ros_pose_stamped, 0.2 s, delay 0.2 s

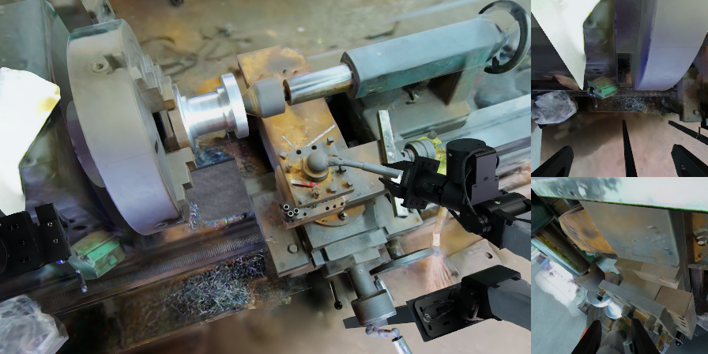R 290 -252 214, 70 30 -65, -70 46 -55, 29. L 276 358 437, 47 -1 -88, 2 -100 2, 92. Camera 67 93 893, 39 -12 -91, -30 -95 0
right_pose: {position: {x: 0.2897, y: -0.2518, z: 0.2142}, orientation: {x: -0.515, y: 0.748, z: -0.082, w: 0.411}}
right_gripper: {position: 0.0285}
left_pose: {position: {x: 0.2765, y: 0.3579, z: 0.4367}, orientation: {x: 0.970, y: 0.011, z: 0.244, w: 0.005}}
left_gripper: {position: 0.0920}

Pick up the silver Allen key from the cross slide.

right_pose: {position: {x: 0.2670, y: -0.2569, z: 0.2358}, orientation: {x: -0.517, y: 0.741, z: -0.083, w: 0.420}}
right_gripper: {position: 0.0276}
